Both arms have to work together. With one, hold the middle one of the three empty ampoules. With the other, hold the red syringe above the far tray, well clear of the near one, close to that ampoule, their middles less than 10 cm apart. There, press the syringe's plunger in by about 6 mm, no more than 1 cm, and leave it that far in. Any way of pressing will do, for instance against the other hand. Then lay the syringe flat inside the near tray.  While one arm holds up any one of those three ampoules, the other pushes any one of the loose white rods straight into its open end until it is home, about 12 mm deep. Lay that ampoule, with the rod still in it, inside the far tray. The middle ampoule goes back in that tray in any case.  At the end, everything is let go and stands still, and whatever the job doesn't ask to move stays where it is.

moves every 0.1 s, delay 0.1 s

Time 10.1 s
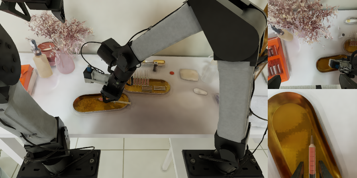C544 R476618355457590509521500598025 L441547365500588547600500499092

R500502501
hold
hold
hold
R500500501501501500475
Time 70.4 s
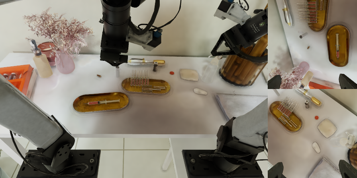C544 R571566367464583542575500566091 L489566357494588547495547412091

hold
hold
hold
hold
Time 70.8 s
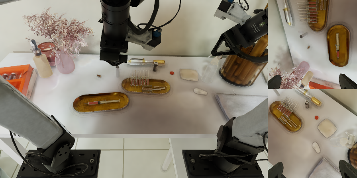C544 R571566367464583542575500566091 L488566357494588547495547412091

hold
hold
hold
hold
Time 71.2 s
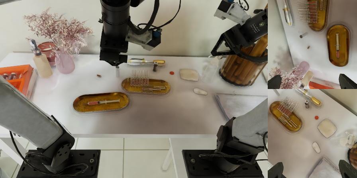C544 R571566367464583542575500566091 L488566357494588547495547412091

hold
hold
hold
hold
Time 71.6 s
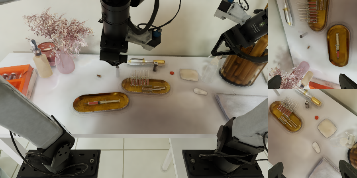C544 R571566367464583542575500566091 L488566357494588547495547412091

done
